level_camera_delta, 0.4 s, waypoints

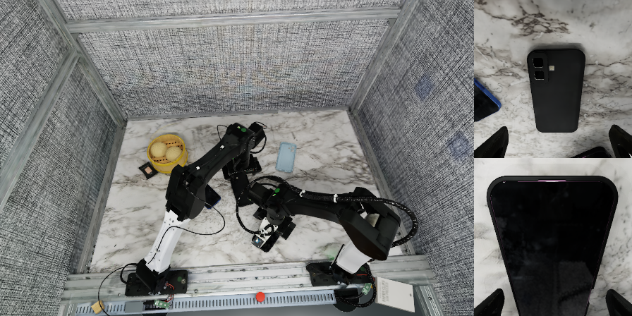R 108 895 292, 0 100 1, -78 -1 63, 94. L -6 835 468, -2 100 -1, 97 2 25, 94. Camera 921, -2 83 55, 100 3 0

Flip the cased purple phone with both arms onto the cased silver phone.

R502508498499499498501 L500500500499500499501
